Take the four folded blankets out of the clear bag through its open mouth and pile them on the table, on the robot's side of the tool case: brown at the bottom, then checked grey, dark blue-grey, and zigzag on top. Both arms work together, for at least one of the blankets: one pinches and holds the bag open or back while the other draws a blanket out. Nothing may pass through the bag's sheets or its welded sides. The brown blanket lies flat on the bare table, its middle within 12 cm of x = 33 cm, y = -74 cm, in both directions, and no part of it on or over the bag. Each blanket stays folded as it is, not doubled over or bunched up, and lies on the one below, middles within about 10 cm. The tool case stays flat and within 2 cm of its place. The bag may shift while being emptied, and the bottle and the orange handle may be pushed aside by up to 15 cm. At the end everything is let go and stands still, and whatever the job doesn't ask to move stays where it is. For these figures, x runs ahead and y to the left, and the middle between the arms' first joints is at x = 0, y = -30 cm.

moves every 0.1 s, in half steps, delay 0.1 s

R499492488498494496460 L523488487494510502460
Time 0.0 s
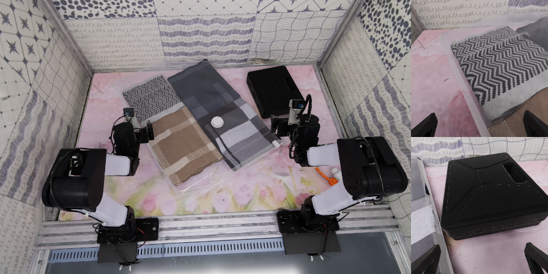C561 R584695379489542590599506509092 L437695371487541590599507511093

R495484478496490490460 L545476474488520503460
R492472466495482486470 L570458457484532507468
R490462457495478482490 L589450448480540509489
R488468449491474478495 L597460441471546511494
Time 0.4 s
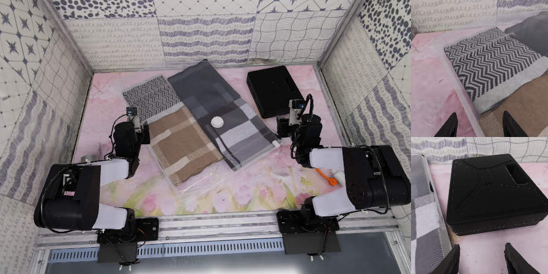C561 R583690376486543589599501515044 L445687367497544590600509499043

R487478441487472475500 L599468437463548512500
R485486437483472473500 L601480431461550514500
R485488435481470473500 L604488423459550514500
R483488437481468473500 L604506417459548514500
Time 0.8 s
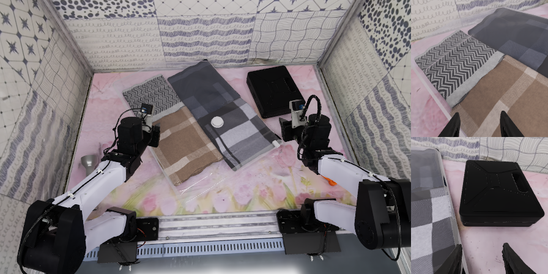C561 R582685367481548586596490527044 L462679359517555582595512472042

R483482441483468471500 L602512417461546514500
R481484443483468471500 L608520411463548514500
R481488441485468471500 L615524409465548514500
R477494439483466471500 L625532408467548514500
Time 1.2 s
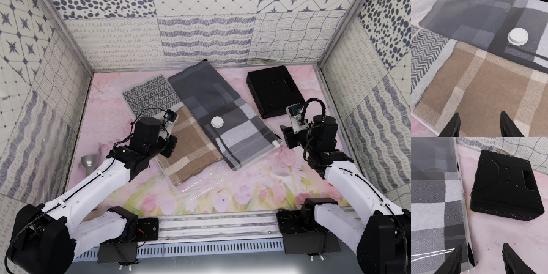C561 R580682359477556579590480540044 L481681346533570564583511445042

R469496434483462469500 L627538408467548512500
R463492432484458467500 L616540416469542511500
R461490430486458465500 L608536427474536507500
R465492430486458465500 L585534446480528505500
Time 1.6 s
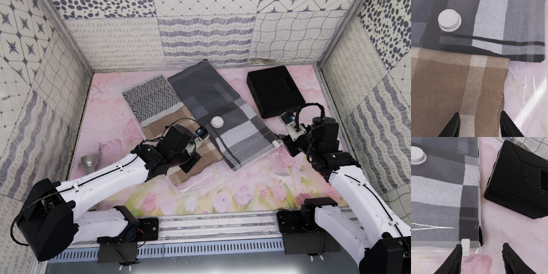C561 R575681350472566570577471558044 L501689331541582541564506423042

R469494430486460463500 L568532459484520501500
R473494433486464461500 L543530480490512500500
R475494435486464461500 L530528493494506496500
R481494441488468465500 L526528503498504492500
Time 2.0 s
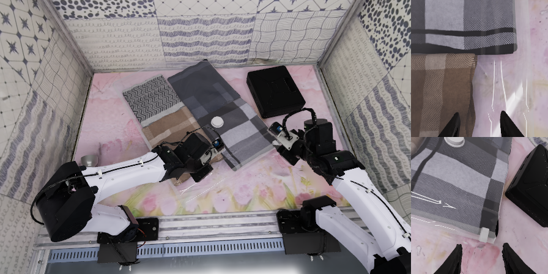C561 R568681340469575558556465575044 L508697326541586530556502417042

R489494447490474467500 L522536503500502492500
R494494456491480472500 L516538499
R496492464493482476500 L514534499
R503492478497490484500 L516516503502502494500
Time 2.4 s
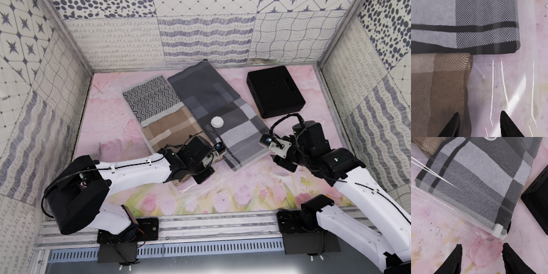C561 R565680333471582550540463584044 L509703326542586529556501417042

R507490488498496490500 L514504503502502494500
R506492494500500494500 L512500503
R504488498 L508500498
R500486500 L506502498
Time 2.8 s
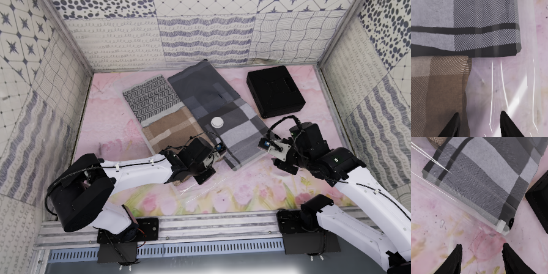C561 R565681331474584548537462585044 L510703326543585530555501417042

R500486502 L506502498
R500486502 L504502496
R500492500 L502502496
hold
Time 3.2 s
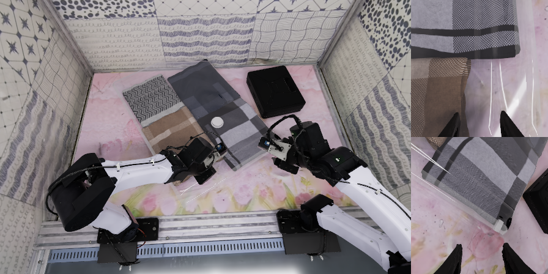C561 R566679331474583549537461584044 L511703326544585530555501416042

hold
hold
hold
hold
L500500500500500500460
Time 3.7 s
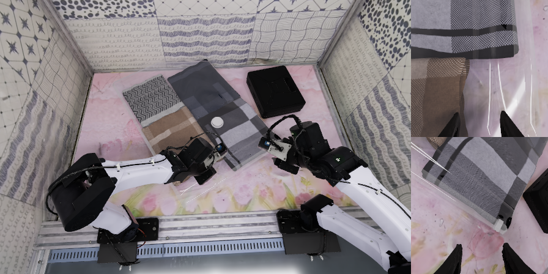C561 R566679331475583549537461585044 L511703326544585529555500416042

L500500500500500500460
L500500500500500500480
hold
hold
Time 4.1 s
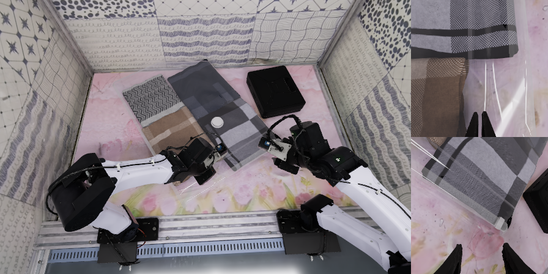C561 R566679331475583549537461585044 L511703326544585529555500416004

hold
L488492491
L479486483
L463474470
L454464466500498498497
L432456459
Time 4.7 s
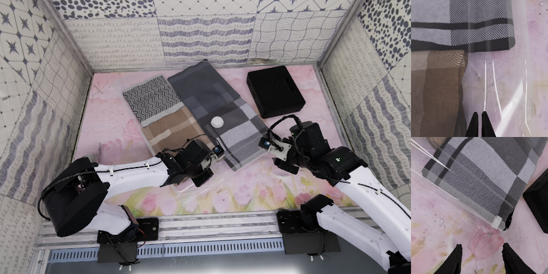C561 R566679331475583549537461585044 L508701323546584530554501416004

L414454452500500500497
L396454451498504502497
L386456454496506504497
L386466458494510508497
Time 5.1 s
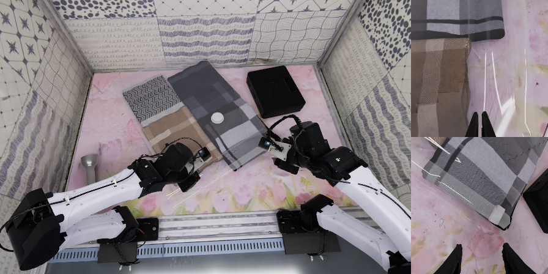C561 R566679331475583549537461585044 L496689318551579534555501417004

L388474457491516512497
L394480453489522513497
L402476451487526511497
R486500493504486496500 L424458454490526508497
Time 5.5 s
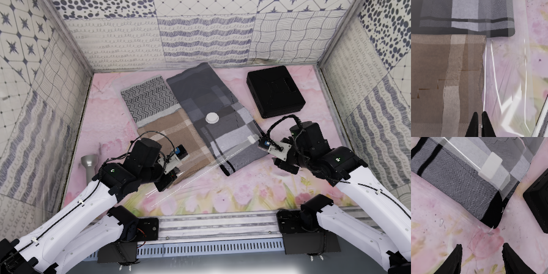C561 R566679331475583549537461585044 L479684316550580533554501416004

R473502483508470494500 L444448457492528504497
R442506465519440487500 L466436462494524500497
R420510452527420483500 L475430469494520500497
R395518441531402477500 L485420479494514498497
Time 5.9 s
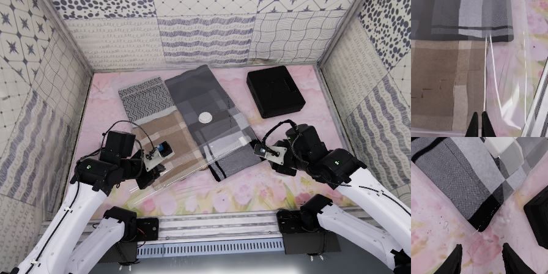C561 R557679326465581547512454588044 L472673316553579531547503412004

R385522440535396474500 L487412487492510498497
R380522452533408478500 L488410495492506498497
R378526464531424479500 L492412500494506498497
R383524484523456487500 L502412506494504496497
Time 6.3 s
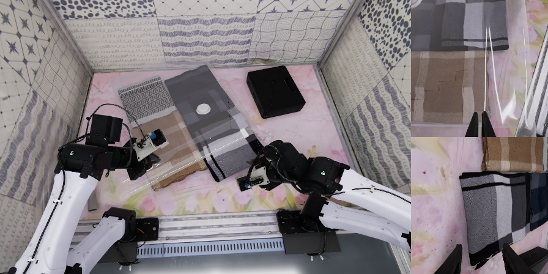C561 R538682315452581535461445573044 L470659319555578530545502411004

R382516498516480497500 L511410513494504496497
R373504512510502504500 L521406521496502494497
R363498517504514510500 L529406525496502494497
R365504517500522508500 L533414526494500494497
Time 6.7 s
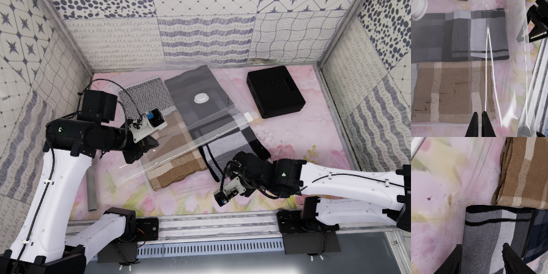C561 R519688313455583532447446566044 L473645326556577528543502410004

R373512516496526506500 L533416526494498494497
R397514513494526506500 L525432521494496496497
R417514510494524504500 L521440521496494496497
R457508510496520504500 L512462511498494496497
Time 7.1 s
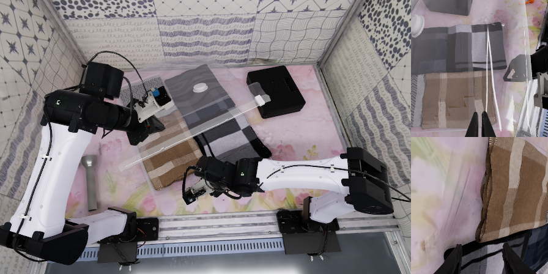C561 R500691314457584534453448571044 L478634331558577527542500409004

R484504507498514502500 L506474502498496496497
R502504506498510500500 L502484498
R504504504498508500500 L500484498
R504504504498506500500 L500484496
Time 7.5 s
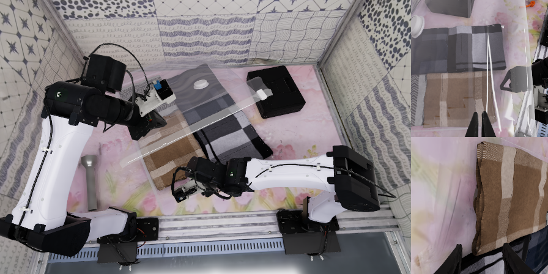C561 R497691314457584534456448573044 L479633332558577526543499410004

R504506504500506500500 L500484496
R504506504 L500486496
R504504502 L500492496
R502506502 L502496496
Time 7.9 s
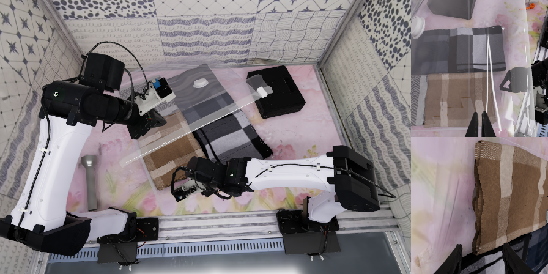C561 R497690315458583535458447574044 L479631332558577527544499410004

R502506500 L502498496
R502506500
R502504500
R502504498
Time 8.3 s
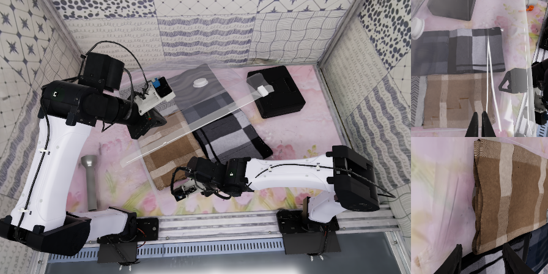C561 R497691315458583536458447574044 L479631331559576527544498410003

R502504500
hold
hold
hold
R502504498
R502504498
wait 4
R484514509492500496500
R469528521484500491500
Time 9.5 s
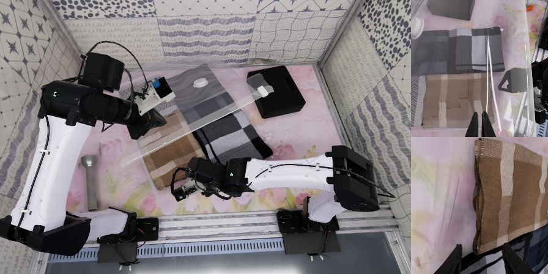C561 R498692315459584536458448574044 L479631331559576527544498410003

R456540530480500491500
R454536534478500493500
R465532526484498495500
R473532519488496497500
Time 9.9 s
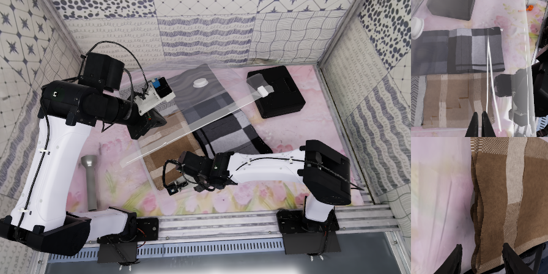C561 R492701320465589530458456579044 L479631331559576527544498410003

R481532513490494500500
R481532515492494502500
R479524517496496506500
R477516517498496506500
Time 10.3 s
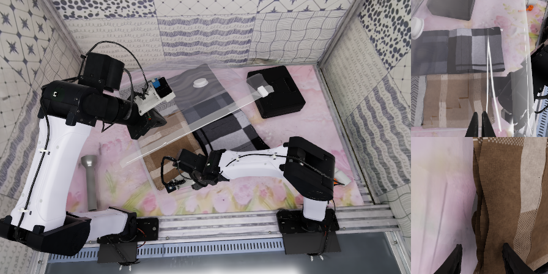C561 R491708322468591527456460580044 L479631331559576527544498410003

R479504511498496506500
R486504507496496504500
R490502504496496502500
R492500504496496502500
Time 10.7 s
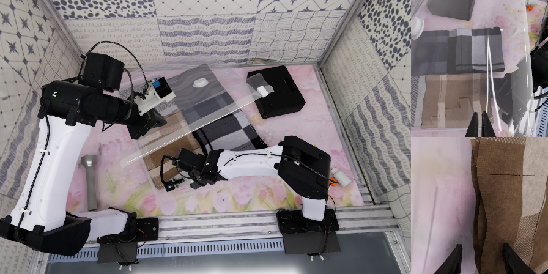C561 R489708323465590528456459580044 L479631331559576527544498410003

R492500502
R492500502
R494500502
hold
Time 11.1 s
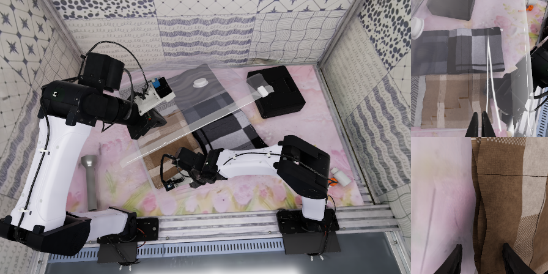C561 R489708324465590526456459580044 L479631331559576527544498410003

hold
hold
hold
hold
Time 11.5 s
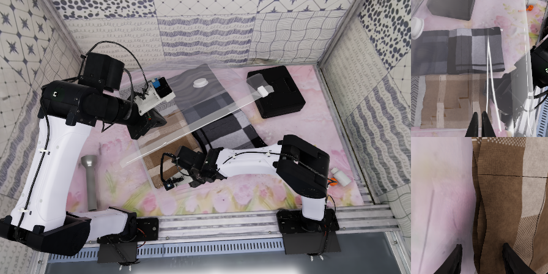C561 R488708324464590526456459580044 L479631331559576527544498410003

R490500496
R478502493
R470502491
R471502489498502498500
R483504487
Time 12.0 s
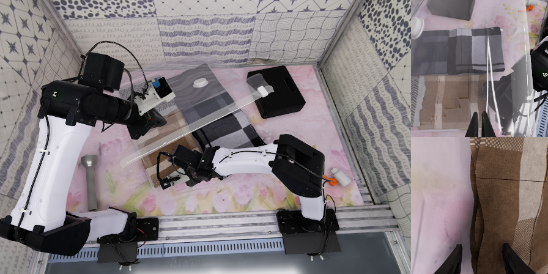C561 R484708325464590526456459580044 L479631331559576527544498410003

R493504488
R501504488
R501502488
R501502488
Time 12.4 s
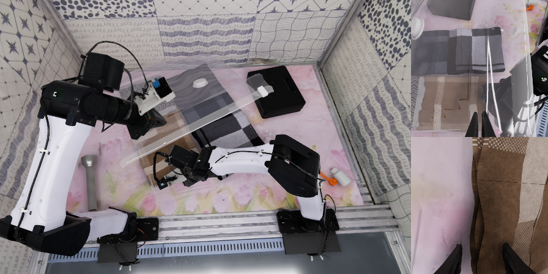C561 R483708325464590525456460580044 L479631331559576527544498410003

R501502488
R502502490
R504502494
R506502500
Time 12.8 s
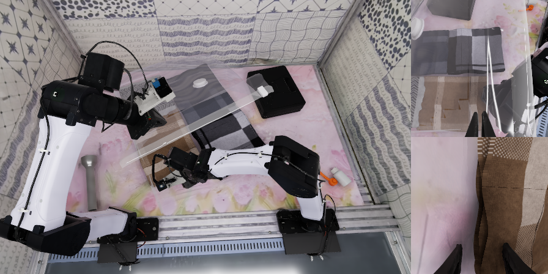C561 R482708323464590525456460580044 L479631331559576527544498410003

R506502504
R506502502
R506502502
R504502502
R504502502
R504502502
R504502502
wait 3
R498492502
R492484504502502500500
R486484503
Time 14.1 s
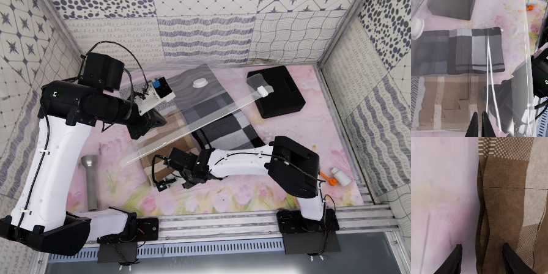C561 R483708323465590525456461581044 L479631331559576527544498410003

R478484505502504502500
R472492505
R470498503502504506500
R476498501502502506500
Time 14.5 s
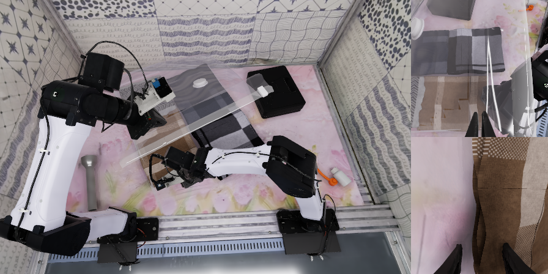C561 R482708324467591526457461581044 L479631331559576527544498410003

R480496499
R482496499
R482496497
R482494497
R482494497
R482496499
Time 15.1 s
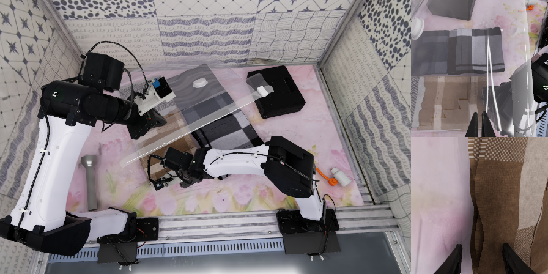C561 R481708324468591527457461581044 L479631331559576527544498410003

R486496499
R488496499
R492496500
R494496500
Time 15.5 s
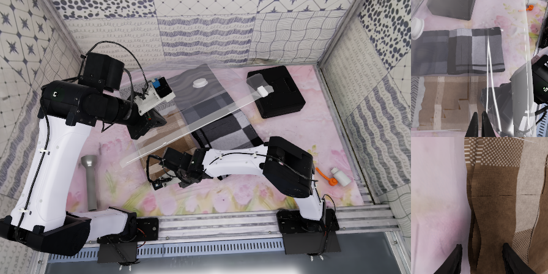C561 R480708324466590527458460581044 L479631331559576527544498410003

R496498498
R496498498
R498498498
hold
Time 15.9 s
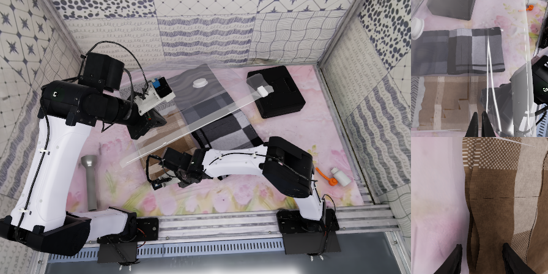C561 R479708324466590527458459581044 L479631331559576527544498410003

hold
R500498498498500500460
R500498498498500500460
R508504496498500496477
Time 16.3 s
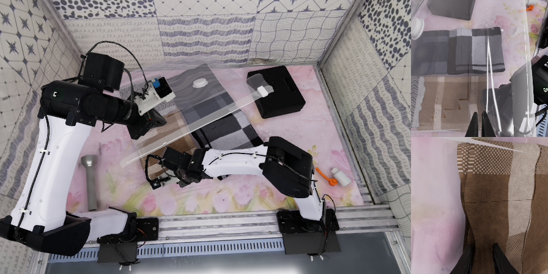C561 R477707324463589528459458581009 L479631331559576527544498410003

R514510497498500494491
R514510497498500494491
R514508497498500494491
R523490489
R533472482500498496491
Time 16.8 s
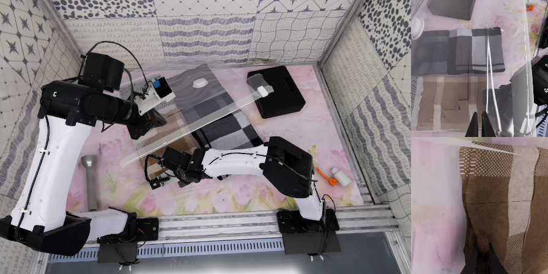C561 R478707324464589527459459581009 L479631331559576527544498410003

R544450470502498498491
R550426462504498500491
R546400454508498506491
R536380452511498513491
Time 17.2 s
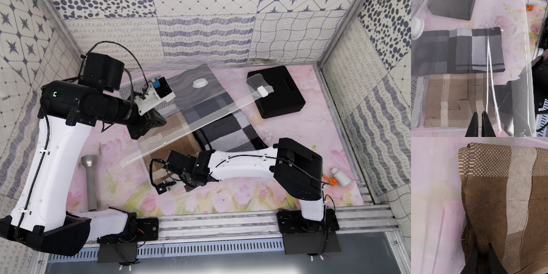C561 R486703317468591524455462581009 L479631331559576527544498410003

R537362436513498515491
R540356424515498515491
R546352420517498515491
R552354424517500513491
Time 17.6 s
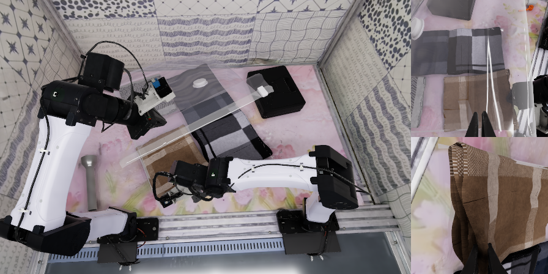C561 R492685303462589526452457577009 L479631331559576527544498410003

R554354451517500515491
R549346474517502517491
R546332496519502521491
R546322504521502523491
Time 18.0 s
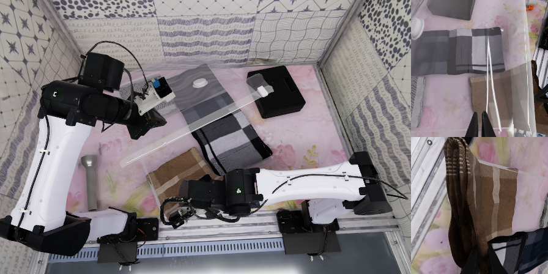C561 R500668293460587528449453572009 L479631331559576527544498410003

R556334509523500521491
R563350513521498519491
R583382524521500517491
R595402533521498517491
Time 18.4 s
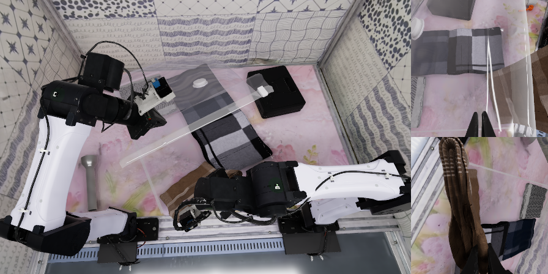C561 R508649292455583532450446568009 L479631331559576527544498410003

R618416548521498517491
R635428561521498515491
R643440571519498513491
R641446573517498513491
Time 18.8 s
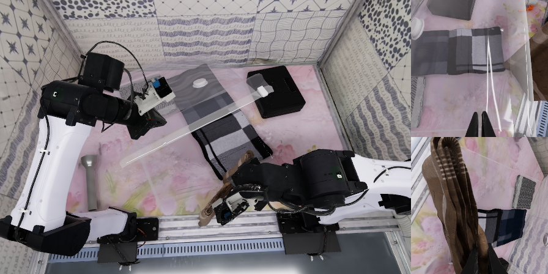C561 R528640298451579536452441565009 L479631331559576527544498410003

R615456558515494513491
R590462542515490511491
R545470522514486509491
R512472509512486509491
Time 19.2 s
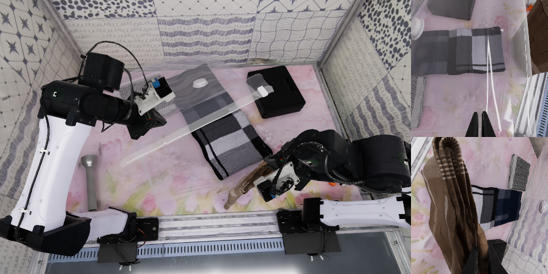C561 R548637307450577540455438564009 L479631331559576527544498410003

R490474502510486510491
R486474503509492512491
R490472508509496514491
R492470510509498514491
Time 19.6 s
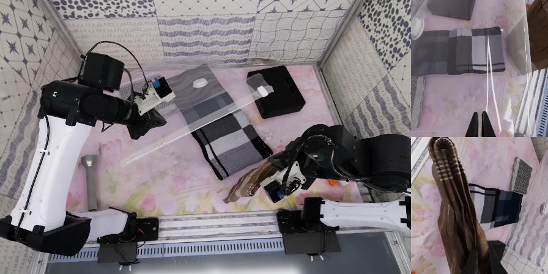C561 R548638306449578537450439561009 L479631331559576527544498410003

R490472510509500514491
R490474510507502512491
R492478508506502510491
R496484506504502508491
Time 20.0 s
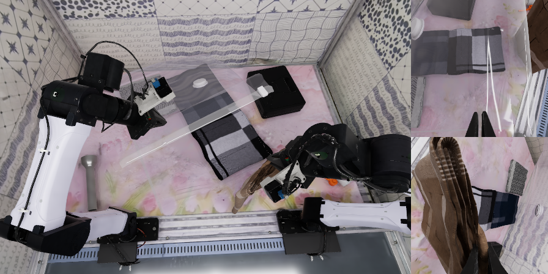C561 R546636306446575538452436560009 L479631331559576527544498410003

R498490504
R500492502
R502496500
hold
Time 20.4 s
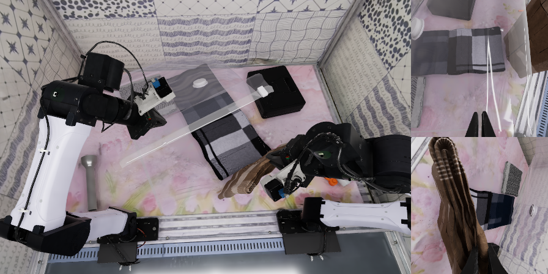C561 R546634307444573539454434559009 L479631331559576527544498410003

hold
hold
hold
R521502517502508500491
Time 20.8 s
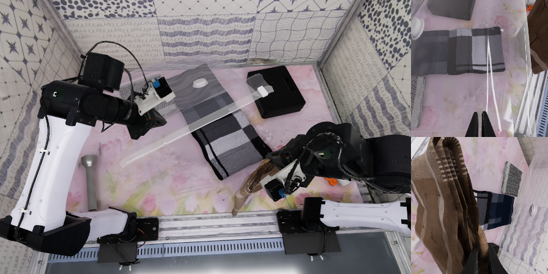C561 R546634307444573539454433559009 L479631331559576527544498410003

R540506534502516500491
R562512549504524500491
R569520553502524498491
R570526551502522498491
